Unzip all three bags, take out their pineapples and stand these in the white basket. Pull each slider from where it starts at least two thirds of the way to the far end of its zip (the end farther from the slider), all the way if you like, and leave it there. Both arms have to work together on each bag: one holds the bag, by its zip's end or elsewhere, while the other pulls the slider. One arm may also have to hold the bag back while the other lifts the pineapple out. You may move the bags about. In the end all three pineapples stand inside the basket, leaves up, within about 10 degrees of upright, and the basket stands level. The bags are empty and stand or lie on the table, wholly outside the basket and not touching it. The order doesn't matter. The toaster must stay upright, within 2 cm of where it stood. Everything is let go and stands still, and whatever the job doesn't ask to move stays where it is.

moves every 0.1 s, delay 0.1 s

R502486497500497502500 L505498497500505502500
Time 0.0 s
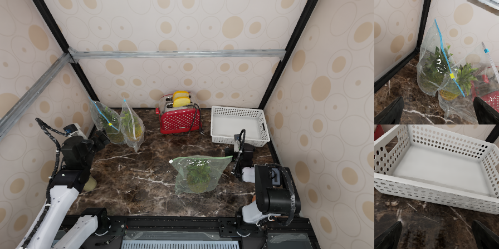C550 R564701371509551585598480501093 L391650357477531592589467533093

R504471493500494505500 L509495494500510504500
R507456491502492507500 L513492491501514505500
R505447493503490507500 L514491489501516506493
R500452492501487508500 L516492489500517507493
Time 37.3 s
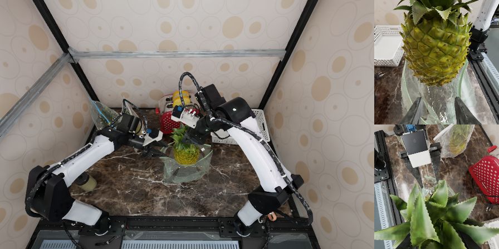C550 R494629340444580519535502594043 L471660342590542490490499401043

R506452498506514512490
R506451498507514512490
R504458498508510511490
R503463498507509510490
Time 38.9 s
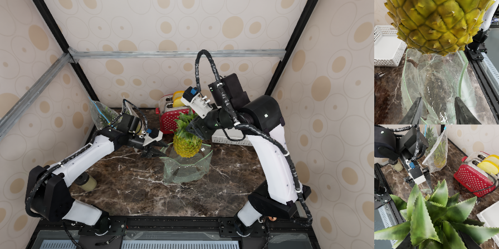C550 R498609336441571539557503582043 L471660342590542490490499401043

R498478504508502507490
R498478503508502507490
R498478503508501507490
R498481503507501506490
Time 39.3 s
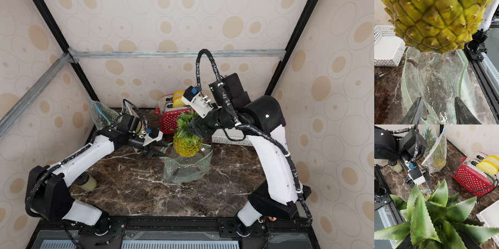C550 R498608337440569540558502581043 L471660342590542490490499401043

R499485502506501505490
R499490502504500503490
R499495501
R499500502
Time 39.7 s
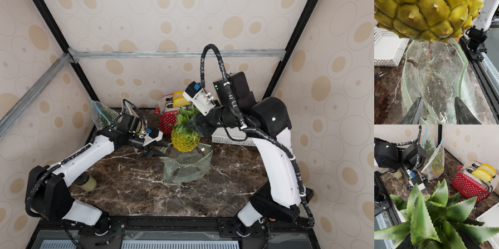C550 R498603337437564545559500581043 L471660342590542490490499401043

R499503502
R498504502
R498504502
R498504502
R498504502
R499503501
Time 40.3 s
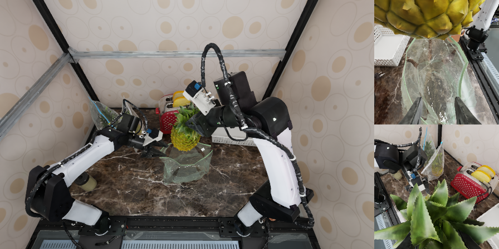C550 R498603337437563545559500581043 L471660342590542490490499401043

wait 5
R501501499
R500501499
R511502510499505500490
R521502521499510500490
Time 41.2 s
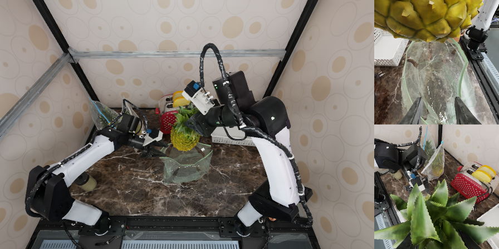C550 R498603337437564545558500581043 L471660342590542490490499401043

R529503529500513499490
R531503533500514499490
R529503533500514499490
R528503534500513499490
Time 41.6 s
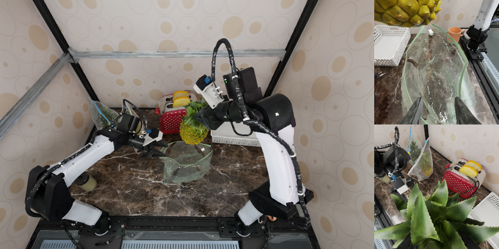C550 R507604346444564553569500572043 L471660342590542490490499401043

R528502534500514500490 L500492500
R530501534500514500490 L500485500
R529500533501514500490 L500479500
R530500533501514500490 L500471501
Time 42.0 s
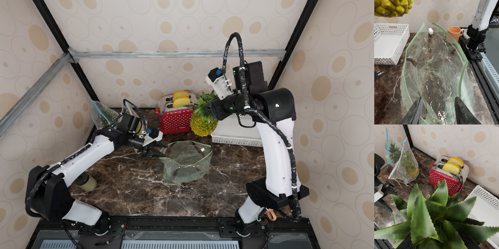C550 R517604356453564561579500561043 L471659341590543490490498401043

R531502533501515501490 L501469501
R532501533502515501490 L500470500
R533501535503516501490 L500477500501500499513
R533500539504517501490 L501485500501499499513
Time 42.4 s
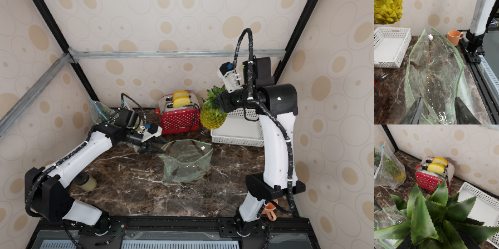C550 R527605365462564567587500550043 L471652342590543490490499401046

R531502540503517501490 L501490500501498499507
R533502541504518501490 L501490501501498499513
R535500541505519502490 L502490500502498498513
R534496537507518502490 L502489500503498498507
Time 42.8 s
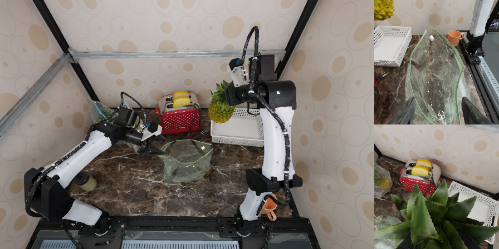C550 R536607374472563572593499537043 L471652342589544491492496400065

R534499539506519502490 L502489500504497498512
R533504542504519501490 L501491500503497498512
R532506541503519501490 L501494499502498498506
R532510540503518500490 L502498499501498499512
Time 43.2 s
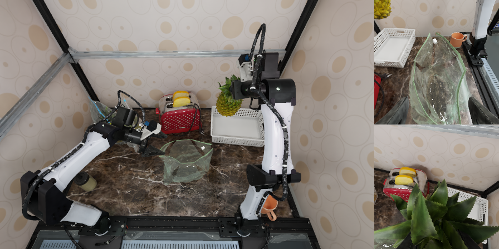C550 R545608384483561577597499523043 L471649343590543495495499400079

R533510536504517500490 L502500499500498500512
R532508532505515500490 L502499499501498500507
R530514534503514500490 L502497499
R529521536500512500490 L501498500
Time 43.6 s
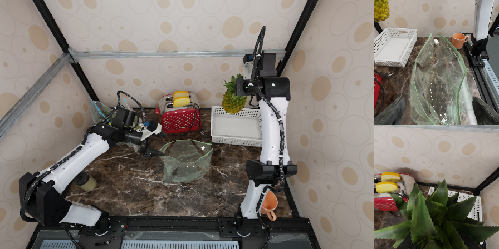C550 R553613393492561579599499510043 L471649343590543497497499400091

R528527538498511500490
R522521528499509500490
R521518525499509500490
R521515523501508500490
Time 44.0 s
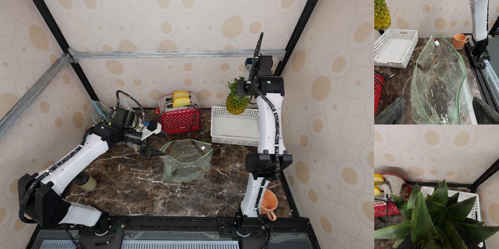C550 R559623402498566575600499504043 L471649343591542498498500400091

R524521528500509500490
R522521524499509500490
R522526525498509500490
R522525525499509500490
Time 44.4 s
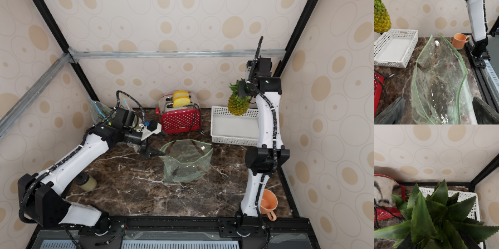C550 R564631408501568573600499500042 L471649343591542498498500400091

R525524527501509499490
R523516522502509499490
R523521522501509499490
R522527521500509499490
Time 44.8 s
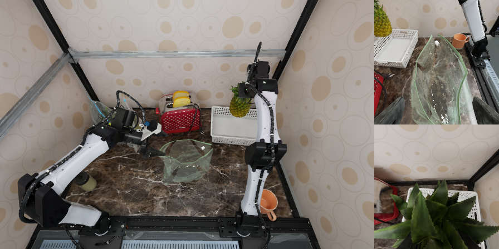C550 R569639414504570571600499495042 L471649343591542498498500400091

R522532522499510500490
R519529518498509500490
R517526516498508500490
R514522512499506500490
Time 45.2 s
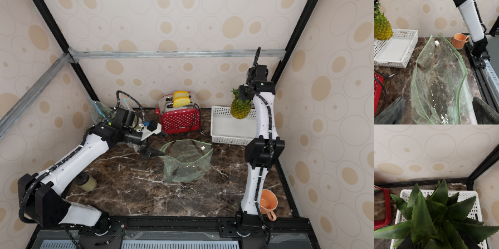C550 R572647419507573569600499491042 L471649343591542498498500400091

R513516510500505499490
R512513509500505499490
R511513508500505499490
R511515507499505499490
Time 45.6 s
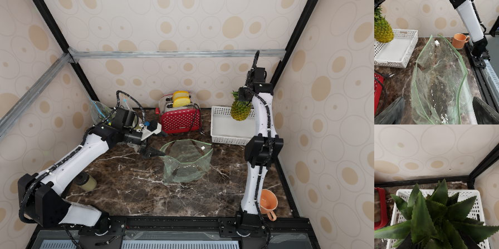C550 R573652421507574567599499490042 L471649343591542498498500400091

R511514506499505499490
R511514506499505499490
R512516506499505499490
R512517505498505499490
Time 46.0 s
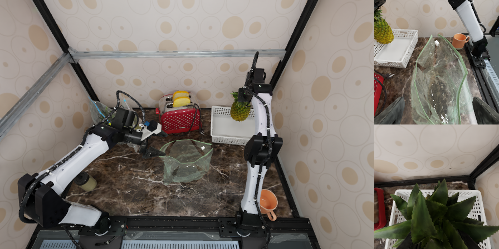C550 R574654422507574567599499490042 L471649343591542498498500400091

R511514504498504499490
R510511504499504499490
R509508503500504499490
R509504502500504499490
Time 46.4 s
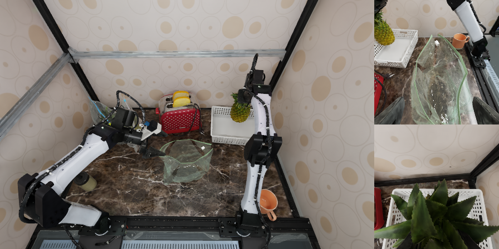C550 R574657422507575566599499489042 L471649343591542498498500400091

R509504502500504499490
R509503501500504499490
R508503501500504499490
R506503502500503500490
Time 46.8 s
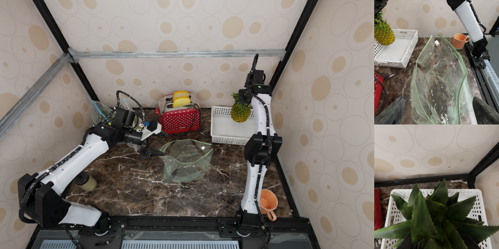C550 R575657422509575566599499488042 L471649343591542498498500400091

R503504501
R501504501
R500502500
hold
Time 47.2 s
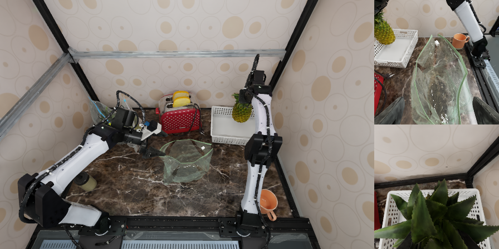C550 R577658423510575566599499486042 L471649343591542498498500400091

hold
hold
hold
hold
hold
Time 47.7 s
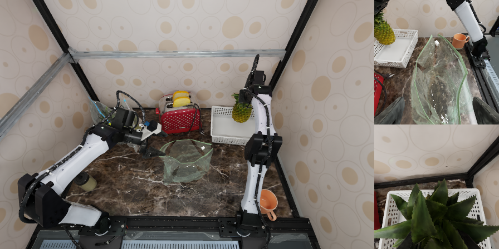C550 R577658423510575565599499486042 L471649343591542498498500400091

hold
R500514503497500500490 L502505497499497500500
R501529506494500500490 L503510494499494500500
R501538507492500501490 L504511493500492500500
R501540506493500501490 L504508497503492499500
R501532504496500500490 L504508503505493498500
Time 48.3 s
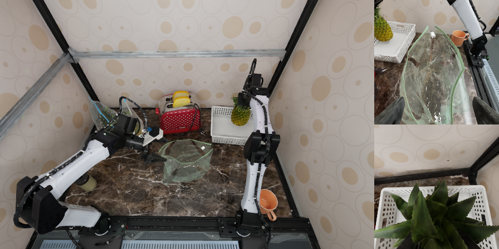C550 R577668424510579560599499486042 L472655339590544499501495400091

R501513502 L504513507505494497500
R501500502 L503516508505496498500
R500498498500500500539 L503507508505497498460
R500499497499500500539 L503496508506498497460
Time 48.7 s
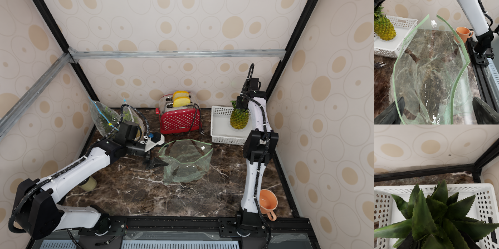C550 R577674426510580559599499486044 L472662338589545502505495400082

R500499496499500500533 L503491507505499497476
R499500495 L502493505504499498500
R499500495 L501494504503499499500
R499498495 L501495504503499499500
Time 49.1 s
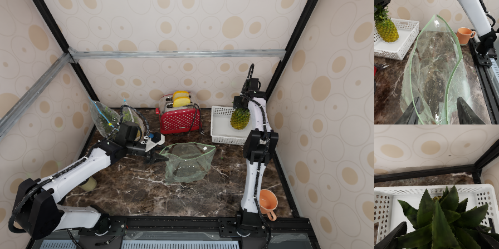C550 R577674426510580560599499486080 L473662339590543504506497400049

R500497495 L501495504503499499500
R500496496 L501496503
R500495496 L500497501
R500494497 L500497500
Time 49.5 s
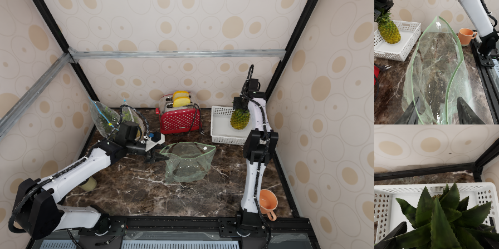C550 R577675426509581559599499486080 L473661340590543506507499400049

R499480490 L500498500500500500460
R498470484 L500499499500500500460
R497472484 L500499500500500500469
R497468482 L500500500500500500490
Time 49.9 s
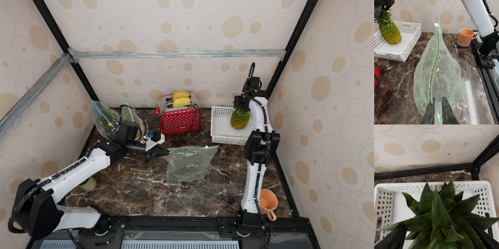C550 R577670423509580559599499486080 L473661340590542506507500400008

R496467481 L500500500500500500494
R496474484 L500500500500500500494
R494471481 L500500500499500500494
R492472479
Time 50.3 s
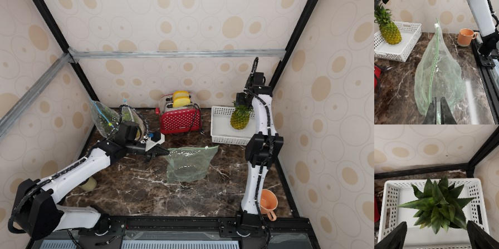C550 R576660417510580559599499486080 L473661340590542506507500400006

R491473479
R493480486
R493484489
R492489491
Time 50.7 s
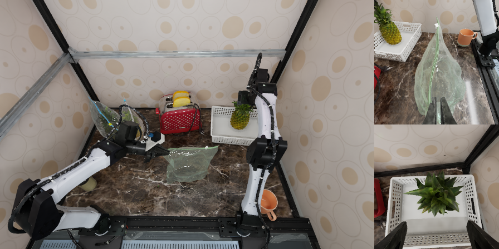C550 R576652411510580559599498485080 L473661340590542506507500400006

R491490491
R491489492
R490489493
R490491494
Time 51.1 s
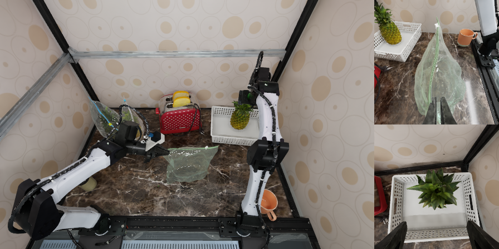C550 R575649407511580559599498484080 L473661340590542506507499400006

R491494495
R491495496
R491494496
R491497498
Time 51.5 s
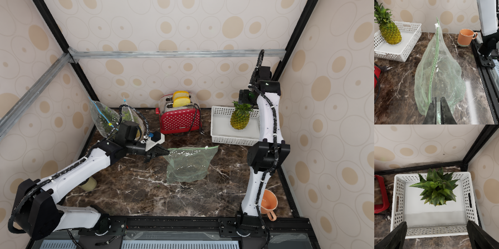C550 R574646405511580559599498484080 L473661340590542506507499400006

R492498500
R493499502
R493498502
R493498503
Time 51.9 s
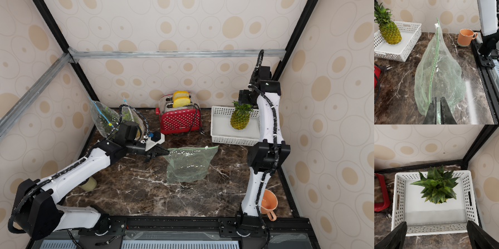C550 R574646404511581558599498484080 L473660340590543506507499400006

R494498503
R494498503
R497499502
R499502502
R500502501
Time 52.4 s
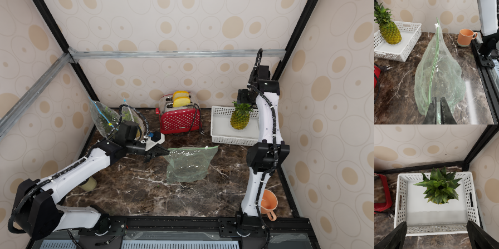C550 R572645405510580559599499485080 L473660340590543506507499400006

R500502501
R500502501
R500502501
R500502501
R500503501
R500503501
R500503501
R500503501 L500487500
R500503501 L500473499
R500503501 L498472514
R500503501 L495480528
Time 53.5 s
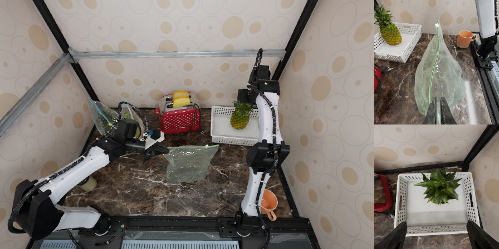C550 R572645405510580559599499485080 L474656340590542506507499400006

R500503501 L493493534
R500503501 L490503539
R500503501 L491502538
R500503501 L492499539502502500494
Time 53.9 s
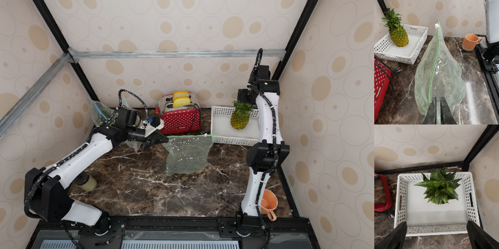C550 R572645405510580559599499485080 L472652353590543506508497400006

R500503501 L493498540503502499494
R500503501 L493498540502503499494
R500503501 L492499540502503499494
R500502501 L492504539
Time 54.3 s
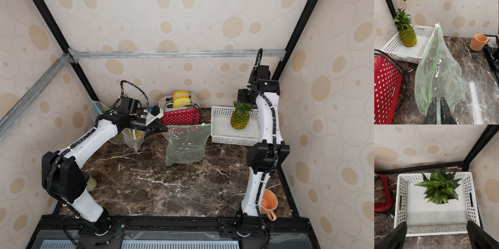C550 R572645405510580559599499485080 L471652367590543507508498400006

R500503501 L492511536
R500502501 L494522522
L497531510
L498523500500501500530
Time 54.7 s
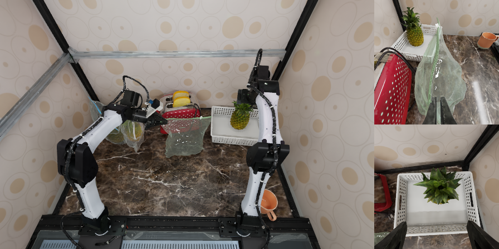C550 R572645405510580559599499485080 L469656379590543506507498400006

L499515499501501499530
L499508501501501500521
R500498500 L499505501
R500498500 L499505500
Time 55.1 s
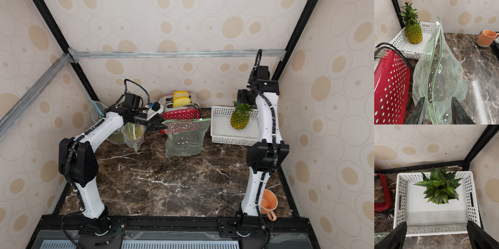C550 R572646405510580559599499485080 L469659379590543505507498400034

L499505500
L499505500
L499505500
L497486500500497500506
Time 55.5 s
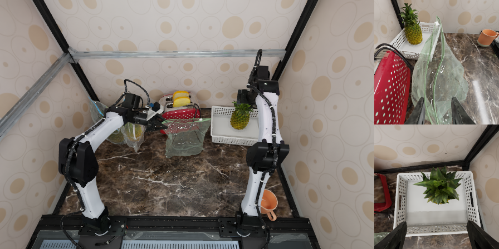C550 R572646405510580559599499485080 L469659379590543505506499400034

R500498500 L496467501499493501506
L491455503499489501506
L486445506501484502500
L480451508501478503500
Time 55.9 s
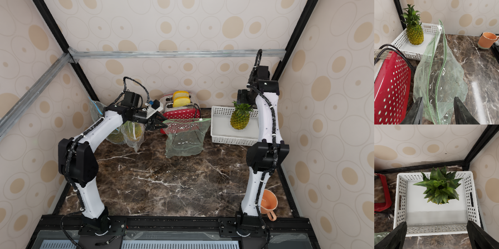C550 R572646405510580559599499485080 L469655380590543508510497401041

L475458510501473503500
L472467514501470503500
L470476518500468503500
L469481521500467502500
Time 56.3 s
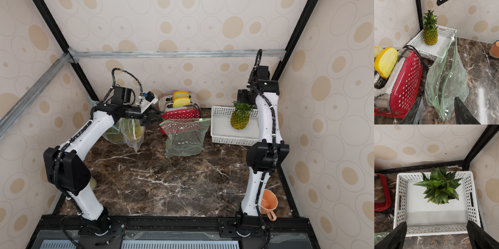C550 R572646405510580559599499485080 L463645381586545526530497405042

L468480523501466502500
L466478522502466502500
L465474522503466502500
L463474520504465502500
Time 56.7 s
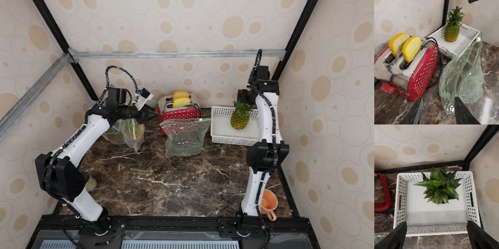C550 R572646405510580559599499485080 L456645387574549546555495417042

L461476519504465502500
L460478517503465501500
L460478516504465501500
L459479515504465500500
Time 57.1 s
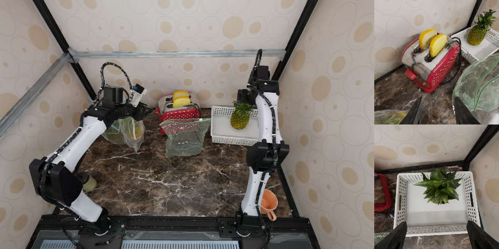C550 R572646405510580559599499485080 L447643392556552564577496436042

L458479513504465500500
L458478512505465500500
L458477510505465500500
L457476509505465500505
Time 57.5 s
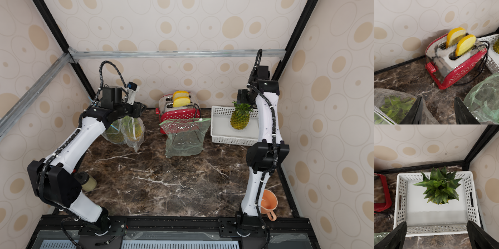C550 R572646405510580559599499485080 L437643396534555576592497461042

L457475508506465500505
L457474507506465500500
L458474508506465500500
L461478508505465500500
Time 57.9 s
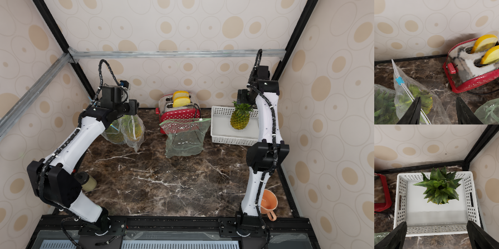C550 R572646405510580559599499485080 L427642399511555583599498488046

L466485508503466501500
L474490504502473501500
L479494503502478501500
L482493502503481501500
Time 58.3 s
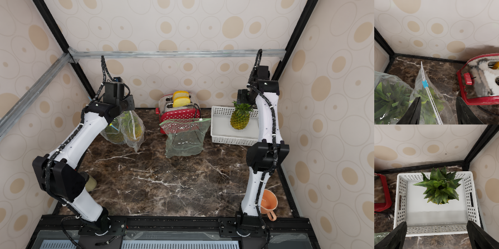C550 R572646405510580559599499485080 L420641402490555583599499513046

L484491504504484501500
L487491504505485501500
L488490503505487501500
L489489504505487501500
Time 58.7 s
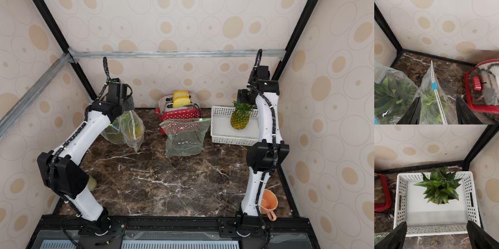C550 R572646405510580559599499485080 L416644403481556581597499524046

L490489505505488501500
L491488504505489502500
L492487501505491502500
L494485499505492502500
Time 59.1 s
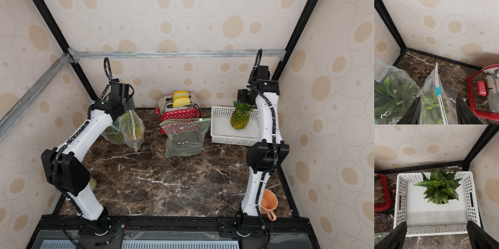C550 R572646405510580559599499485080 L415645405476556579595499530046

L495483499505493501500
L496483499505494501500
L496483499505495502500
L496487499504495502500
